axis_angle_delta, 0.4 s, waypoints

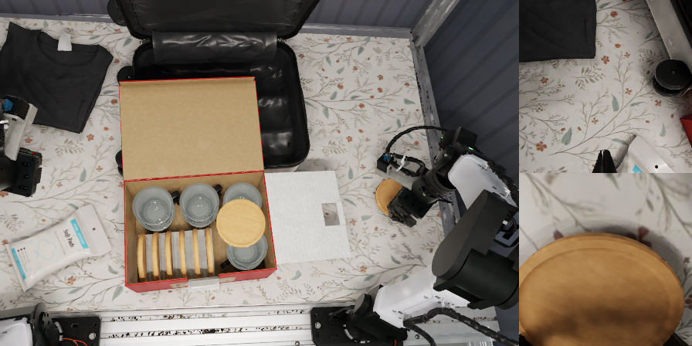R 255 -446 21, 1 0 -100, 70 -72 1, 89. L 292 306 182, 54 -15 -83, -26 -97 1, 0. Camera 1 7 886, 35 -13 -93, -4 -99 12

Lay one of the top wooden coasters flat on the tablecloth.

right position: -0.6 0.1 -0.6; rotation: 0.14 0.89 0.44 0.8; gripper: 8.4
left rotation: 0.21 -0.98 0.02 0.1
